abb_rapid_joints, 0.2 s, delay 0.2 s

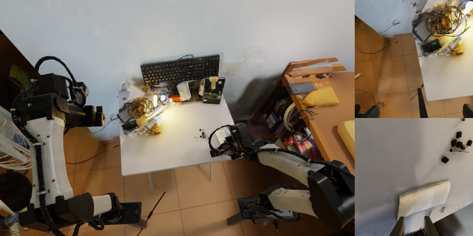R joints 25 74 31 -16 5 -83, 272 -196 42, 51 15 -85, 81 25 53, 24. L joints 13 77 98 -84 7 11, 275 355 301, 47 -1 -88, 1 -100 2, 94. Camera -106 37 848, 56 0 -83, -3 -100 -2
T_ROB_R: MoveAbsJ [25.3,73.7,31.3,-15.9,4.6,-83.1], vmax, fine, tool0;
T_ROB_R: g_MoveTo 23.7;
T_ROB_L: MoveAbsJ [13.4,77.1,97.7,-83.8,7.0,11.2], vmax, fine, tool0;
T_ROB_L: g_MoveTo 94.0;

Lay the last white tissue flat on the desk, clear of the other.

T_ROB_R: MoveAbsJ [26.0,71.1,42.0,-26.4,4.6,-83.6], vmax, fine, tool0;
T_ROB_R: g_MoveTo 24.1;
